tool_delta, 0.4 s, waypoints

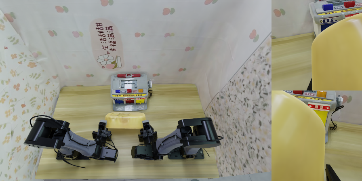R 59 835 309, -14 23 96, 98 -11 17, 27. L -171 831 311, 11 21 97, 99 9 -13, 3. Camera 898, 0 84 55, 100 0 0

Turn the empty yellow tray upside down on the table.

R517511461519484457501 L502498501501502501497
